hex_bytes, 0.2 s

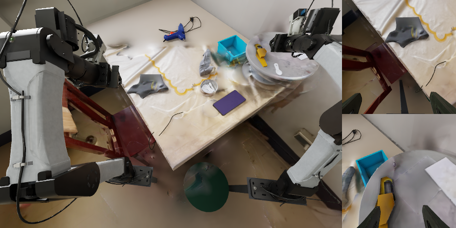R 467 446 579, 6 57 82, 100 0 -7, 61. L -239 368 324, 4 88 47, 100 0 -8, 92. Camera 675, -4 89 46, 100 5 0

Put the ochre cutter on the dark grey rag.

7F37C083080B7FE7F8543800800800800800800000
